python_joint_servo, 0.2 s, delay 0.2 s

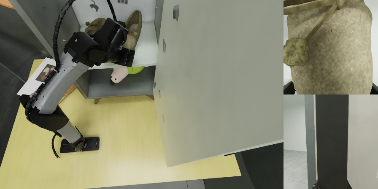R joints 144 31 49 4 33 -13, -110 -134 472, -30 90 32, 95 32 0, 30. L joints -51 97 122 -78 -20 -22, 288 62 357, 62 -24 -75, -38 -92 -2, 93. Camera -160 9 854, 45 -3 -89, -8 -100 -1
right.servo_j([2.510, 0.540, 0.857, 0.076, 0.577, -0.223])
right.gripper.move(0.030)
left.servo_j([-0.896, 1.691, 2.136, -1.359, -0.349, -0.379])
left.gripper.move(0.093)

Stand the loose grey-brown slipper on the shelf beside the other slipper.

right.servo_j([2.520, 0.539, 0.860, 0.105, 0.566, -0.229])
right.gripper.move(0.000)
left.servo_j([-1.008, 1.488, 2.001, -1.368, -0.395, -0.375])
